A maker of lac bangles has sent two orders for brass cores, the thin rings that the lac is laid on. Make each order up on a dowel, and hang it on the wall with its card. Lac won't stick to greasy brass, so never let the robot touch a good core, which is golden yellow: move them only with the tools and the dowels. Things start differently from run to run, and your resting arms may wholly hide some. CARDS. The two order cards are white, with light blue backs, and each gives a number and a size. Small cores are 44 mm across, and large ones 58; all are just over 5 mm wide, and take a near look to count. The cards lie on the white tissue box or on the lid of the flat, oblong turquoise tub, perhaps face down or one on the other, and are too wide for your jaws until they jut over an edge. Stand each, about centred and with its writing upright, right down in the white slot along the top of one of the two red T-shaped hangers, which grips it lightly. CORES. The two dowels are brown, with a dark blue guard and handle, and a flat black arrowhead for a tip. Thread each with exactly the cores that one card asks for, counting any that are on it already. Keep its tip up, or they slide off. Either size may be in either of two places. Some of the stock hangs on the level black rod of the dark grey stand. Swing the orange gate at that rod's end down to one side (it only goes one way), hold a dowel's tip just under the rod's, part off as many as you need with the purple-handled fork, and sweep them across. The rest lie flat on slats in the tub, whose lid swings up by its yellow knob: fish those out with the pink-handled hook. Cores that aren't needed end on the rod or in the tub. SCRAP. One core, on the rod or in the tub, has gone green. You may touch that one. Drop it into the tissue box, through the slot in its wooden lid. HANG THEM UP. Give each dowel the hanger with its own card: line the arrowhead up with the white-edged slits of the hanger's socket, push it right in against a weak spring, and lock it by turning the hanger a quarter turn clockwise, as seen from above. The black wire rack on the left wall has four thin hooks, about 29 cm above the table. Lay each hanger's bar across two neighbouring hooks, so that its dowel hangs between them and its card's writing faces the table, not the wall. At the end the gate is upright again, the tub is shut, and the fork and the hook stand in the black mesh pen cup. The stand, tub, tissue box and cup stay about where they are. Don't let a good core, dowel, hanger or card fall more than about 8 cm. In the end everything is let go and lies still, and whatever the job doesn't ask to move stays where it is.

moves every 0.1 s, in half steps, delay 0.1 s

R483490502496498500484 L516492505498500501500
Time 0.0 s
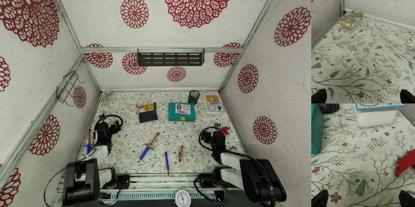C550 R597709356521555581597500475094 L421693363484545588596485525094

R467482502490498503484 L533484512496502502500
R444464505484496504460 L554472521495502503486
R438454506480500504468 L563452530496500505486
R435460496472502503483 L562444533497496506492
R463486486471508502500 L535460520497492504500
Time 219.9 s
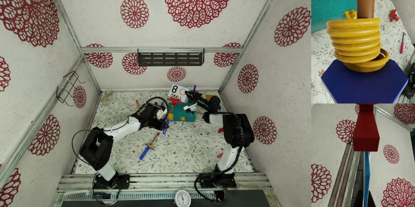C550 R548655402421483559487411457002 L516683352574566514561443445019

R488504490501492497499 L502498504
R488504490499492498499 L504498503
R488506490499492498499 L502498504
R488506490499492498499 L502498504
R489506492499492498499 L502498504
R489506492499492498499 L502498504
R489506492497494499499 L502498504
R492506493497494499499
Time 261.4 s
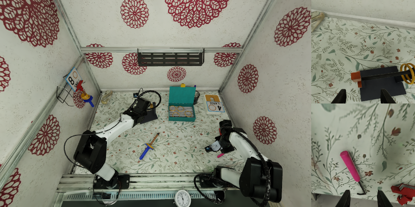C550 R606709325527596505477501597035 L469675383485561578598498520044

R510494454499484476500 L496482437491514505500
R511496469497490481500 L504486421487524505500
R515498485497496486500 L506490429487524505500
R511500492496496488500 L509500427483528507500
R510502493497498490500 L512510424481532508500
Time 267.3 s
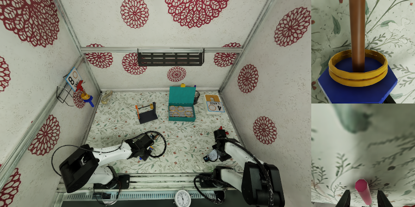C550 R608721319538592508469504595035 L484716322522594525579498439044

R504510498 L489512497
R504506498 L488512495
R503504496 L488512495
R502504495 L491510496
R503504494 L494508497
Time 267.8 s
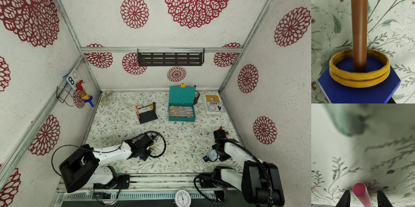C550 R608722319538592509469504595035 L483716322522594525579498439044

R502504495 L497504499
R503502496
R503502496
R502502495
R500502496
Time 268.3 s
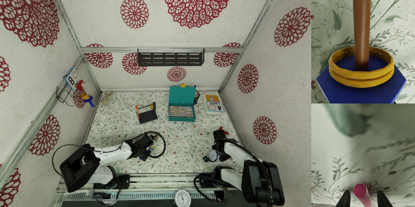C550 R608722319539592508469505595035 L482717321521595525579498439044

R500502496
R500502496
R500502496498500501465 L500500500502500499460
R500502496498500501465 L500500500502500499460
R498502496498500501487 L500498500502500499479
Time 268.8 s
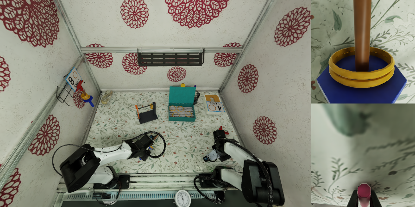C550 R608722319539592508469504595013 L482717321521595525579498439021

R498502496498500501489 L500498500500500500482
R498502496498500501489 L500500500500500500482
R498502496498500501489 L500498500500500500482
R498502496
R498502496
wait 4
R499482498 L500480500
R498462501 L500460500
R499420507 L502426504501502497490
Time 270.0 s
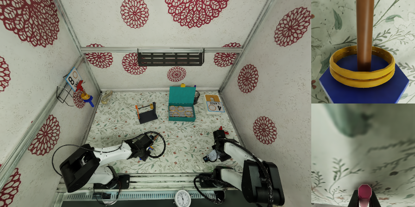C550 R608722318539592507469506595012 L482717321520595524579499439019

R501376527507500501490 L507396514503506494490
R501376536511500499490 L512412532506520490490
R500402522506500499490 L509444543504534491490
R493446508502504504490 L507482548504546491490
R487464514506508508490 L515496553505556488490
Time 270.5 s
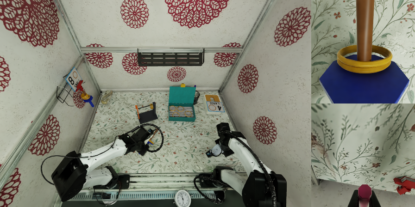C550 R608705321539592507470505595012 L481704326525593526576498435019

R473464539518518518490 L528492562509562482490
R460460562528526524490 L540484572514566475490
R451454578534532530490 L548476579518568470490
R445454583537534532490 L549476580519568467490
R444454582538538534490 L547478577519570467490
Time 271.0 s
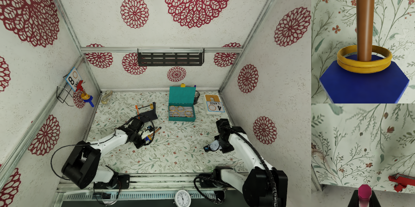C550 R602701326528596508483497599012 L479708338537592514550493414019

R442456583539538536490 L545478576519568467490
R441454585540540538490 L543478572517568468490
R439452591542540537490 L539478570517568468490
R439448595543540538490 L536480560514564470490
R439446598545540538490 L531484547510560472490
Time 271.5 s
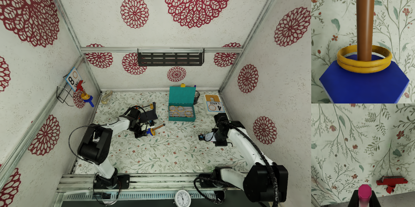C550 R593697334513598515506484598012 L481709353550586507520496402019

R438442601546540539490 L526484524506546477490
R436440602546540539490 L524484508503532480490
R438438605548540540490 L521482493500520482490
R436434606548540540490 L520484492496512484490
R437432608549540542490 L519484497495508487490
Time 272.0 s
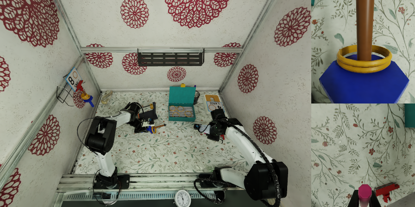C550 R583694345500596529533473590012 L482709358556583499499500400019

R435428609549540542490 L518484500495506487490
R436424611552542543490 L519484501495504487490
R434420611552542543490 L515488499496502488490
R435418613553542544490 L510492497495502491490
R437418612552542543490 L506494499
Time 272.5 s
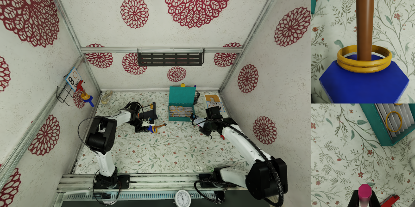C550 R572690356491589545558468575012 L484707358559581497496500400019

R442414612552542543490
R442412609554544542490
R443408611555544544490
R442406609555546544490
R444404609555546544490
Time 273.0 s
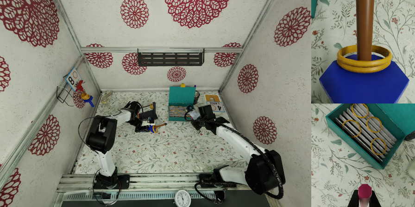C550 R562686368487579560579471555012 L485707358561579496495498400019

R446400608557546544490
R447392609558546546490
R461392593554536537490
R460386591555536539490
R472390576548528531490
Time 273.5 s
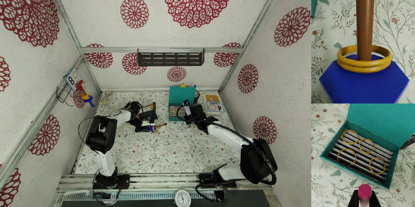C550 R553684379490568573592479532012 L485707358561579496495498400019

R464390578549528533490
R465394575547528534490
R462396574547528534490
R469398566544522531490
R474398561542522528490
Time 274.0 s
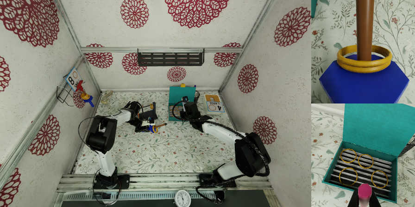C550 R549681386494559581597486517012 L485707358561579496495498400019

R475398556541520526490
R474402554540518524490
R476406549538516525490
R478408548537516523490
R478408548537514523490
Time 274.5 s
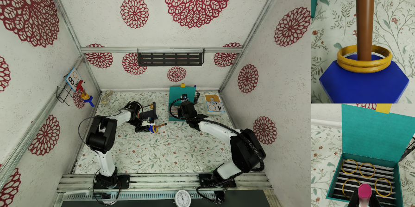C550 R546678390498553585599491508012 L485707358561579496495498400019

R479408545534512523490
R481410542534512523490
R483412536533510519490
R484414533532508517490
R485416533529506516490
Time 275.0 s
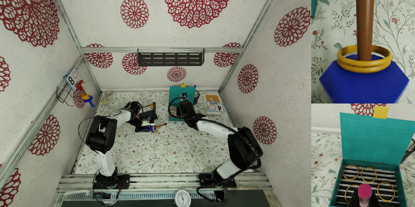C550 R545677392500550586600494504012 L485707358561579496495498400019

R487416532529506516490
R487418532529506516490
R489428526525504514490
R491448518519502510490
R494468510513500507490
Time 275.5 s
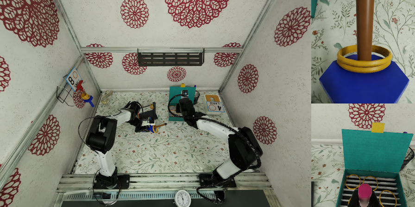C550 R544670396500543590600498501012 L485707358561579496495498400019

R496480505509500504490
R496488502
R498494501
hold
hold
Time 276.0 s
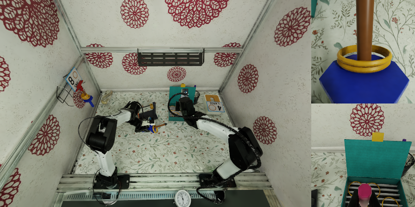C550 R543666397499538592600501501012 L485707358561579496495498400019

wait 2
R502514499
R500526500
R500556500
R500586500495500498490
R502584499492500497490
R501576502494500497490
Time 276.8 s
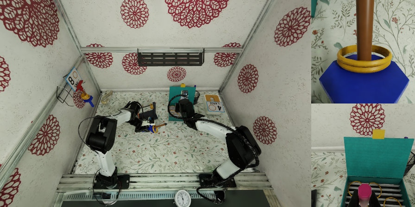C550 R543672397499538593600501501012 L485707358561579496495498400019

R501558502
R501546502
R502542499
R502528499
R501522497
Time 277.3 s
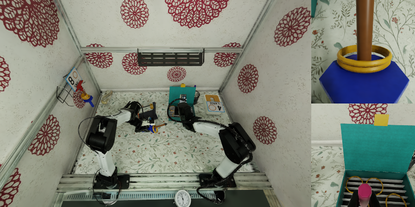C550 R543679398499538592600501501012 L485707358561579496495498400019

R503524496
R504526495495500498490
R503528494494500497490
R503536494494500497490
R504540495494500497490
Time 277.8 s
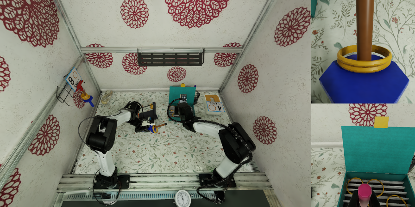C550 R543679398499537593600502501012 L485707358561579496495498400019

R503542496
R501534497
R500528500
R500524500
R500518500
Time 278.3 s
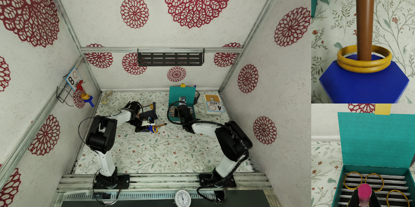C550 R543686397499540592600500501012 L485707358561579496495498400019

R499518498
R500518500
R499522498
R501520497
R501514497
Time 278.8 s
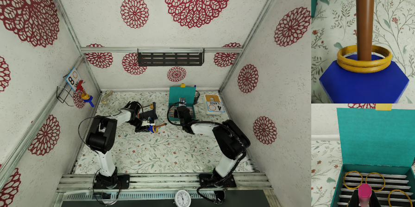C550 R543688397499539592600501501012 L485707358561579496495498400019

R501508497
R499506498
R499508498
R501508497
R501508497
R501508497
